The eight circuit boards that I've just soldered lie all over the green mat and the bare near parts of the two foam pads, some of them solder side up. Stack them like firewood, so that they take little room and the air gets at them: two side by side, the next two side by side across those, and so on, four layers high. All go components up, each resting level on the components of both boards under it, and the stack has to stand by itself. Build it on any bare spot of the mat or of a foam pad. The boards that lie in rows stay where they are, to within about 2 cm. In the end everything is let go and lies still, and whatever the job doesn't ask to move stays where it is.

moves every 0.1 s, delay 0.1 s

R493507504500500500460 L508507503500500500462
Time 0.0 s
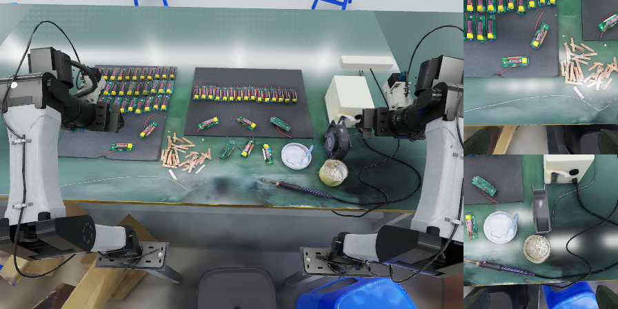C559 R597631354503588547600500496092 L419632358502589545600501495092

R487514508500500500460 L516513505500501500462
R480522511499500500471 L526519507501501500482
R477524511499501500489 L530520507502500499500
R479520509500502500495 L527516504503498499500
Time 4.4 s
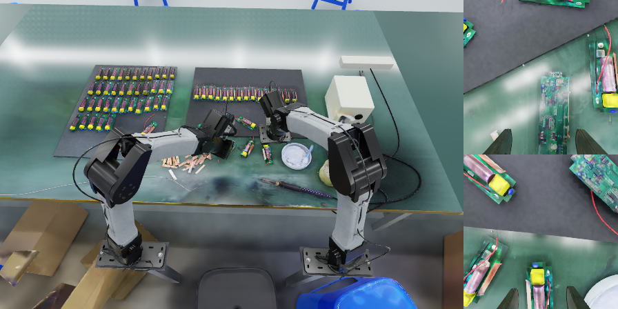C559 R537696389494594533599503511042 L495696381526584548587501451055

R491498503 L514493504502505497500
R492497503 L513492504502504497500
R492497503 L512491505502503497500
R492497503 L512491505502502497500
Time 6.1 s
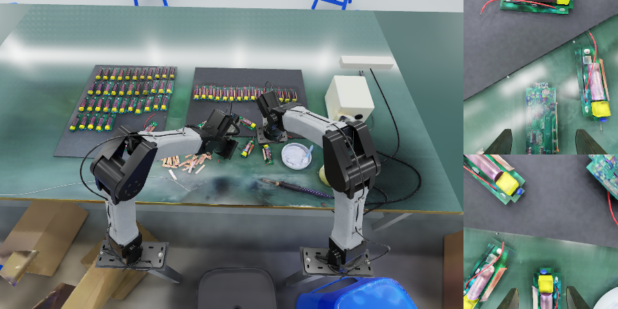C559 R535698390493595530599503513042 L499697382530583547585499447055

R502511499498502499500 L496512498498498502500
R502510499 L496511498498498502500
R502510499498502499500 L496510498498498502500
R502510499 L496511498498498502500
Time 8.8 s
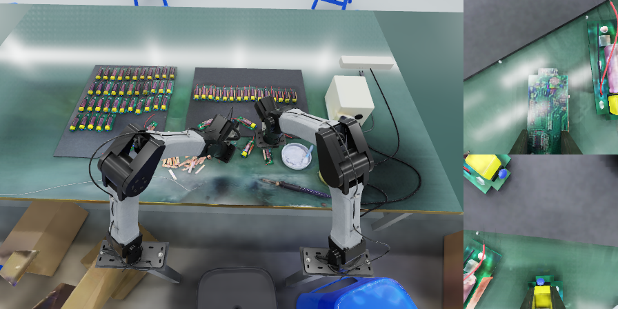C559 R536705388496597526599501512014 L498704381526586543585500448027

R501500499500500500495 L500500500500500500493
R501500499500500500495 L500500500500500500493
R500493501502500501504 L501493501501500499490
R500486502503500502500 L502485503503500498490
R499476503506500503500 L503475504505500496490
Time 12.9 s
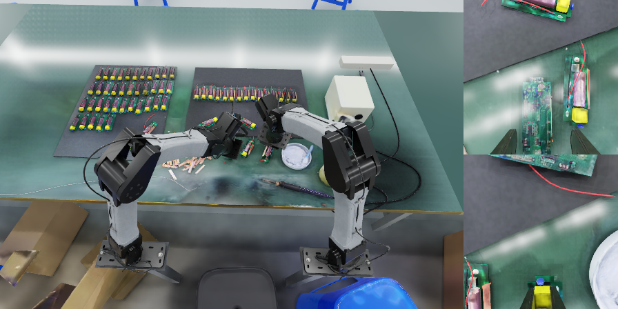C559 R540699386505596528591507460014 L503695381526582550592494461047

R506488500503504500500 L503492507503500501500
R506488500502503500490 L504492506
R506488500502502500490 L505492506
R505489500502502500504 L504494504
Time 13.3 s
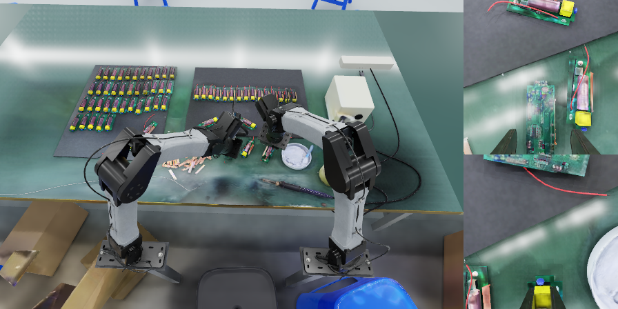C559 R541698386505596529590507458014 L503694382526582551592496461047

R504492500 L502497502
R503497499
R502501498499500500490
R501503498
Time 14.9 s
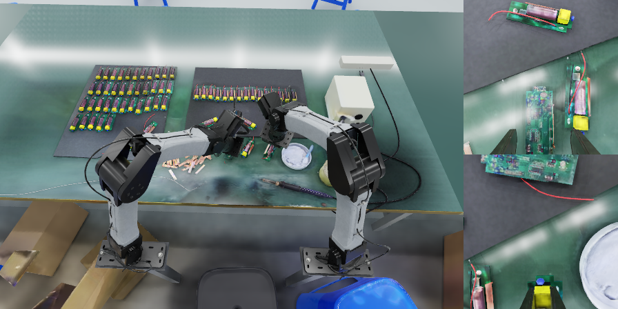C559 R542696386506595530590508456014 L504693382526581552592496461047

L497516497497500503500
R500501500500499500490 L497518496496499504500
L497516497497499503500
R500501500500499500504 L499510499
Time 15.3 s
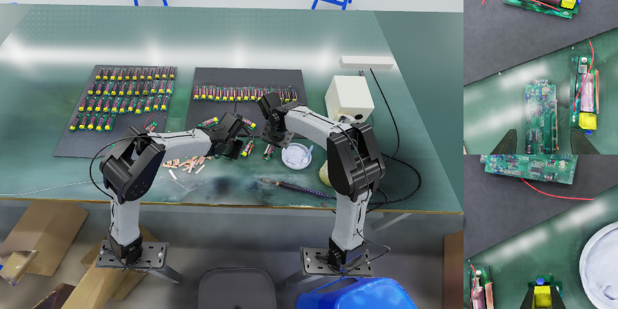C559 R542696386506595530589508456014 L503698381523584549592498460047

L499507500499500501500
L498508500
R499500500500500500490 L498509499499499501500
L498509499499499501500
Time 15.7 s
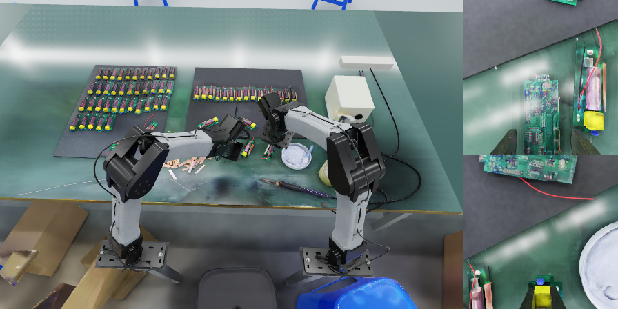C559 R542696386506595530589508456014 L503701381521585548592499460047

R500500500500500500504 L498508499
L498506500
L499503500
R499500500500500500490 L499502500
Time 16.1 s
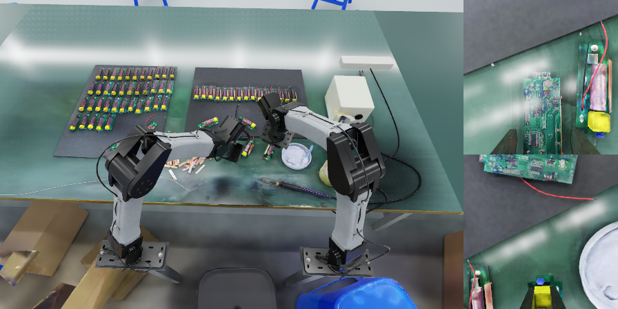C559 R542696386506595530589508456014 L503702381521586547592499460047

L499502500
R500500500500500500504 L499502500
L498502499
L498503499
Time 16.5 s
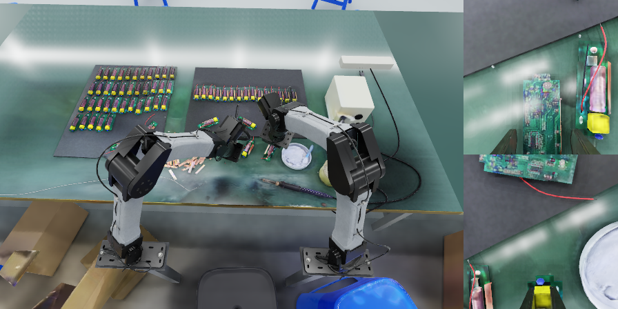C559 R542696386506595530589508456014 L503702381521585548592499461047

R500500500500500500490 L498503498
L498503498
R500500500500500500504 L498503498
L498503498
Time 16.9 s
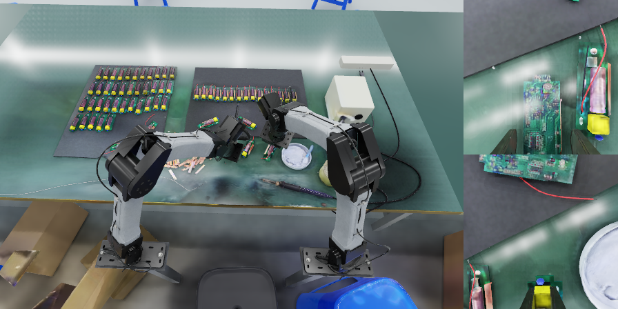C559 R542696386506595530589508456014 L503702381521585548592499461047

L498503498
R500500500500500500490 L498503498
L499502499
R500500500500500500504
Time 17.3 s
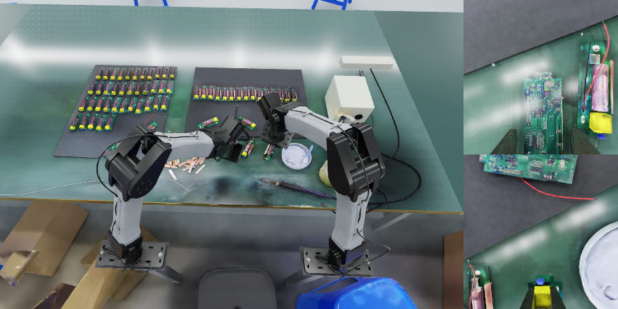C559 R542696386506595530589508456014 L503703381520586547592500461047

hold
hold
R500500500500500500490 L500501500
L499502499499500501500
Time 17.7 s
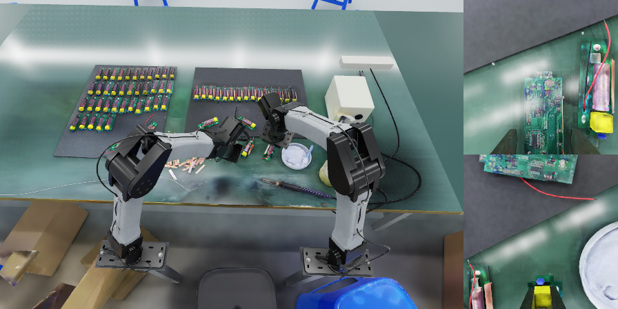C559 R542696386506595530589508456014 L503703381520586547592500461047

R500500500500500500504 L499502499
hold
hold
R500500500500500500490
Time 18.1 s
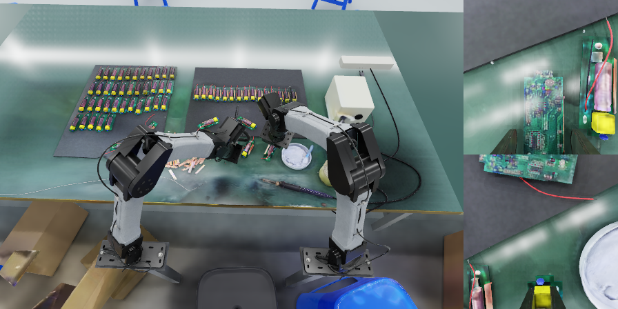C559 R542696386506595530589508456014 L503704380520586547592500461047

hold
R500500500500500500504
L501498501
L501498502
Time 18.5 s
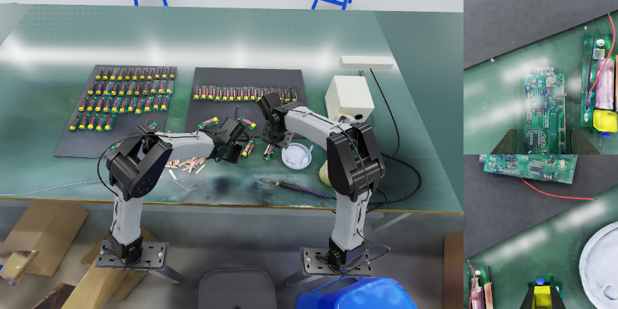C559 R542696386506595530589508456014 L502704380519587546592500461047

R500500500500500500490 L502498502501500499472
L502498502501500499472
R500500500500500500504 L501498502500500499486
L501498502500500499493
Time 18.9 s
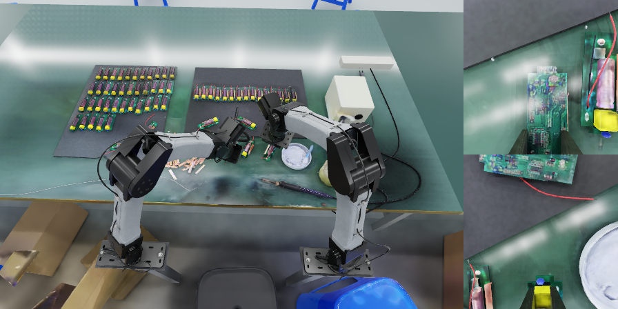C559 R542696386506595530589508456014 L502704380519587546592500461027

L502498502500500499493
R500500500500500500490 L502498502500500499493
L503491503502500498490
R500500500500500500504 L504483504503500497490
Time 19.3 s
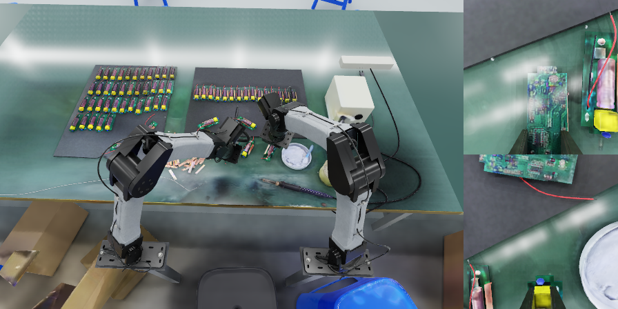C559 R542696386506595530589508456014 L502704380519587546592500461027

L505474505505500495490
L506463506507500494490
R497500500500500500490 L505457506505500492490
R494500500 L505453505504500490490
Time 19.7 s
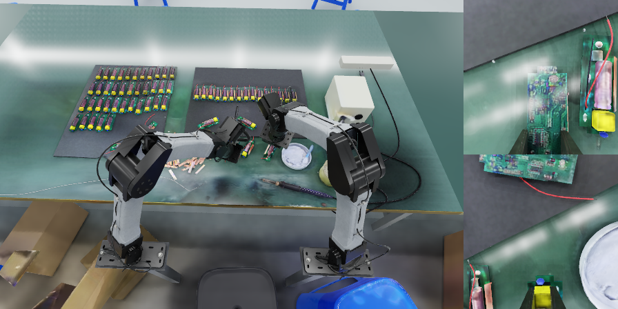C559 R542696386506595530589508456014 L503701380521586547592499461027

R490499501500500500504 L504451503500501485490
R486499501 L502450500497501480490
R482498502 L499449499494501476490
R481499503500500500490 L499449496492501474490
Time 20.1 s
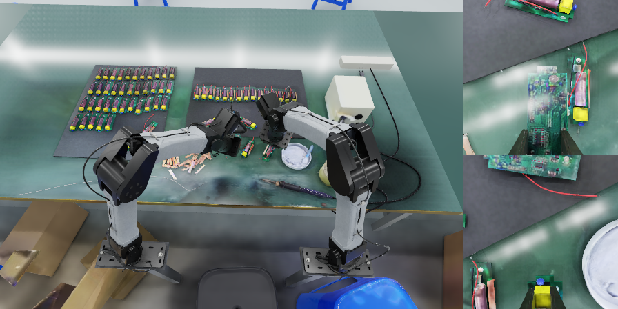C559 R541695385505595530590509457014 L503692381529584546592489462027

R483501503 L499455491491503473490
R485502503500501499504 L498459487490504473490
R485502503 L496464484489504473490
R486501503 L495468482488504473490
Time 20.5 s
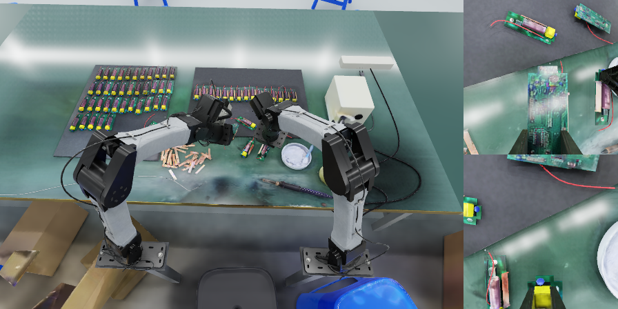C559 R536695386505595530590509457014 L501680382549578540586464465027

R486501503500501499490 L495471481488505472490
R487502503 L495472480488505472490
R488502503500501499504 L495474478488505472490
R488503502 L495474477488505473490
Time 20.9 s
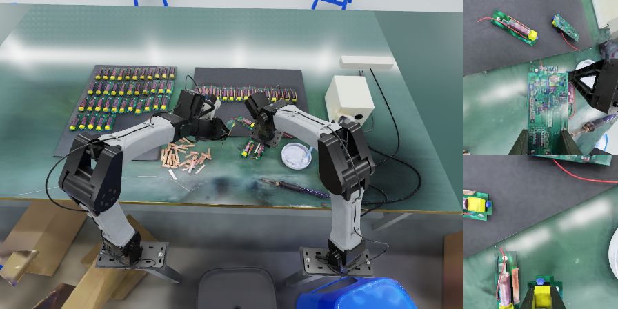C559 R533694386505595531590509457014 L498674381567566533574440470027

R489503502 L494476477487505473490
R489503503500501499490 L494478478487506473490
R490503503 L493480478487506473490
R491504503500501499504 L494483477487506474490
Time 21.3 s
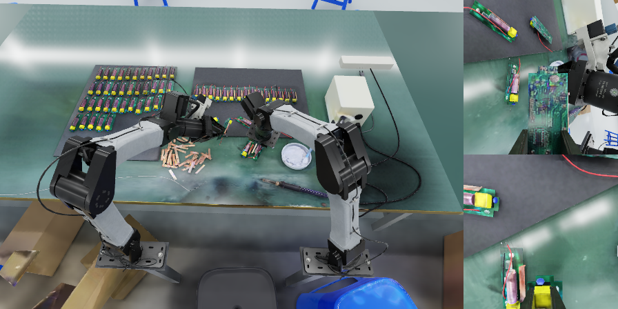C559 R530694386505595531590510457014 L495669379582550527556420477027

R493504502 L496485478489506480490
R493504502 L496487478488506480490
R493503502500500499490 L494488480489505478490
R493504502 L493493480486505477490
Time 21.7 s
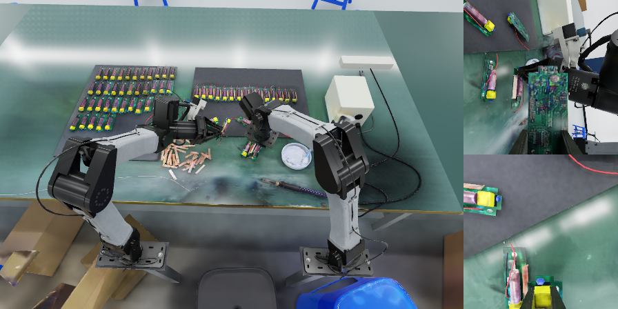C559 R529695386505595531590510457014 L494665377593528523533408479027

R493504502499500499504 L493501479480506477490
R494504502 L495509480476507478490
R493504502 L494515481473507479490
R494503501500500499490 L495516484474506487490
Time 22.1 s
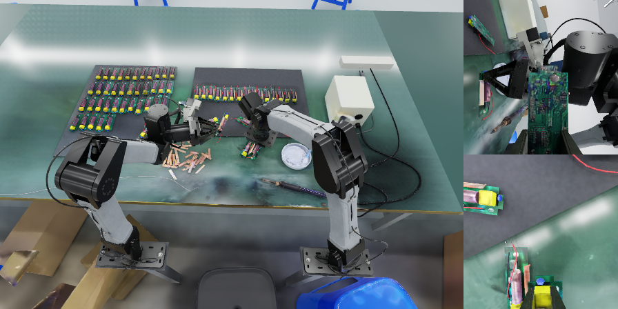C559 R529695386505595530590509457014 L493661376598504520509403479027

R494503501 L495516487475505495490
R495503501500500499504 L496509490484504499490
R495503502 L496504492493502499490
R496503502 L496504492496502500490
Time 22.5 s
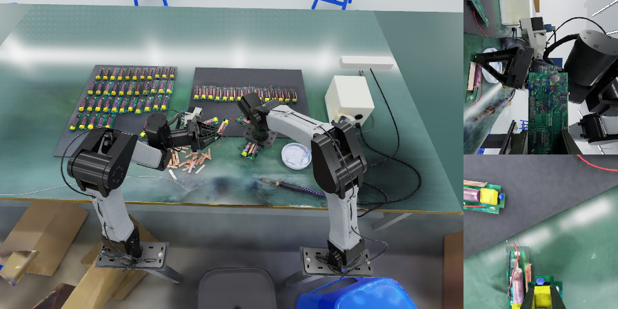C559 R528695386505595530590509457014 L493664374599500516500400498027

R498502501500500499490 L496505493497502500490
L497504494
R500499501500500500504 L498502496
L499501498
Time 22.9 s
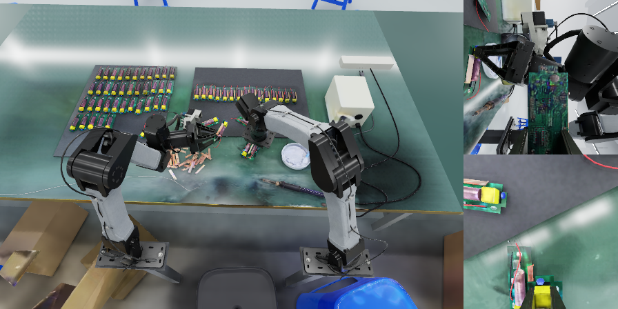C559 R527696386506595530590509457014 L492665373599500515500400501027

hold
R500501499500500500490
hold
R501501499499500500504
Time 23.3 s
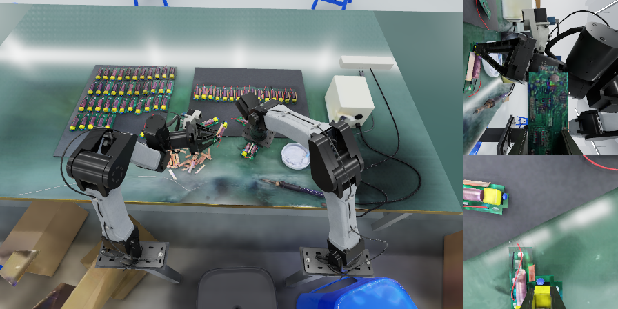C559 R527696387505595531590509457014 L492665372599500514500400501027

R501506499
R501510498497500499500
R502515497496500498490
R502516497496500498490
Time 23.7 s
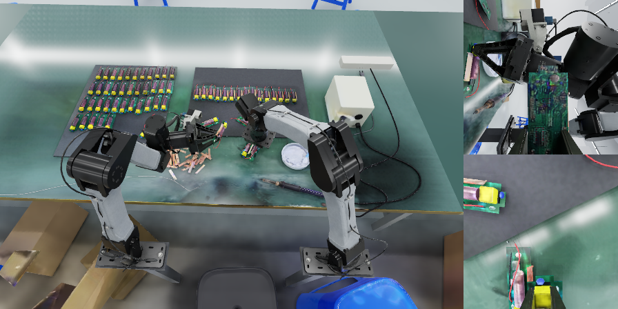C559 R527697386506595529590507457014 L492665372599500514500400501027

R501512498497500499504
R501506499
R501506499
R501507499498500500490
